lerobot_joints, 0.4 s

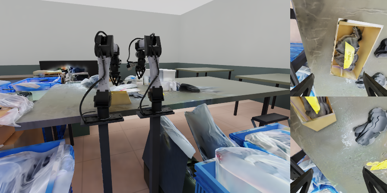R joints -3 104 102 -86 -4 -66, 340 -166 194, 5 8 -100, 89 -45 1, 90. L joints -20 107 98 -84 1 -113, 312 40 156, -5 2 -100, 100 6 -5, 87. Camera -816 211 344, 91 -33 -25, -34 -94 0
{"right_j1.pos": -3.0, "right_j2.pos": 104.1, "right_j3.pos": 102.2, "right_j4.pos": -86.0, "right_j5.pos": -4.1, "right_j6.pos": -65.9, "right_grip.pos": 98, "left_j1.pos": -20.4, "left_j2.pos": 107.4, "left_j3.pos": 97.6, "left_j4.pos": -84.1, "left_j5.pos": 0.6, "left_j6.pos": -113.4, "left_grip.pos": 95}

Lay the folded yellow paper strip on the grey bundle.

{"right_j1.pos": -3.0, "right_j2.pos": 104.1, "right_j3.pos": 102.2, "right_j4.pos": -86.0, "right_j5.pos": -4.1, "right_j6.pos": -65.9, "right_grip.pos": 99, "left_j1.pos": -20.3, "left_j2.pos": 105.1, "left_j3.pos": 98.5, "left_j4.pos": -84.4, "left_j5.pos": 0.6, "left_j6.pos": -113.2, "left_grip.pos": 100}
